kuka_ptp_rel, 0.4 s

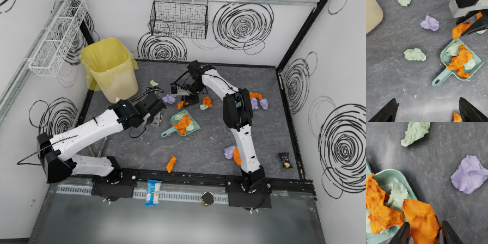R joints 30 137 120 -65 -28 -69, 393 9 78, -12 46 -88, 98 20 -4, 36. L joints -49 69 63 -59 -23 -40, 224 139 210, 55 -6 -83, -9 -100 1, 71. Camera -198 -13 945, 48 2 -88, 6 -100 1

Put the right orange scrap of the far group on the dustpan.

R: PTP_REL {A1 5.43, A2 0.35, A3 -5.85, A4 3.68, A5 1.37, A6 -5.23}
R: GRIP(0.0)
L: PTP_REL {A1 -18.66, A2 7.89, A3 -7.72, A4 7.77, A5 6.13, A6 -9.62}
L: GRIP(72.1)
